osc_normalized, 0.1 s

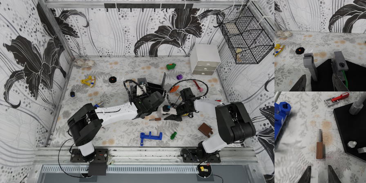R 216 -127 44, -6 72 -69, 100 8 0, 29. L 331 41 183, 91 22 -35, 20 -98 -8, 42. Camera -125 39 903, 52 1 -86, 0 -100 -1

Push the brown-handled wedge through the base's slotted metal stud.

[-0.003, 0.006, -0.006, 0.000, 0.000, 0.000, 0.35, 0.000, 0.000, 0.000, 0.000, 0.000, 0.000, 0.05]
